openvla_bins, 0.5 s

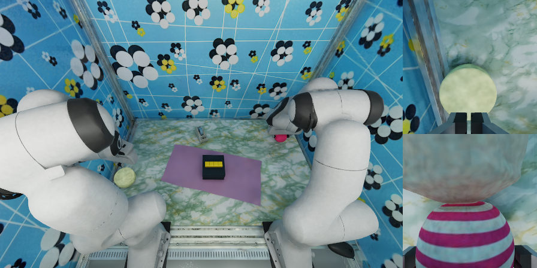R 515 14 1067, 1 64 77, 100 -1 -1, 78. L -417 157 851, -4 78 62, 98 14 -11, 3. Camera 881, -1 -63 -77

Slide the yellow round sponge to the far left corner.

127 96 92 128 128 128 255 125 160 154 128 128 128 16
